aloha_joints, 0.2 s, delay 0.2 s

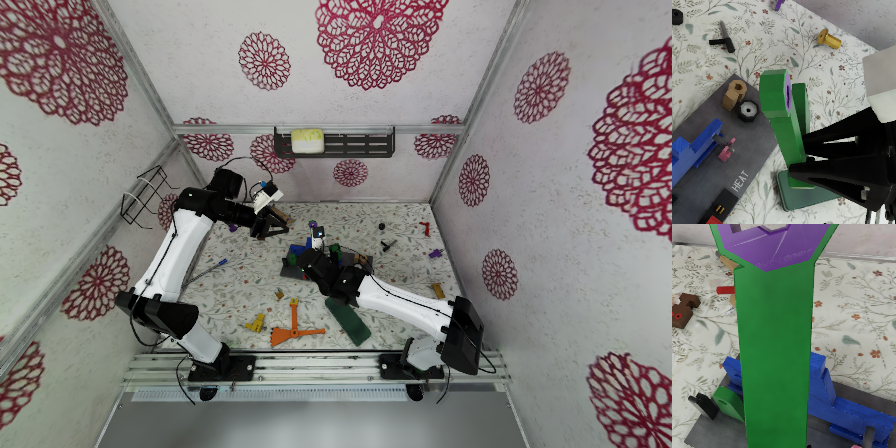R joints 60 83 70 -25 37 32, 286 1 263, 84 25 -47, 24 -97 -9, 18. L joints -14 96 115 -78 50 31, 310 91 358, 11 -82 -56, -89 -33 32, 31. Camera -118 -61 887, 64 -1 -77, -1 -100 0
[-0.241, 1.672, 2.000, -1.355, 0.879, 0.533, 0.36, 1.049, 1.443, 1.214, -0.429, 0.639, 0.552, 0.21]

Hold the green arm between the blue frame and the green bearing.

[-0.236, 1.675, 2.008, -1.378, 0.915, 0.542, 0.35, 1.080, 1.444, 1.215, -0.267, 0.693, 0.454, 0.00]
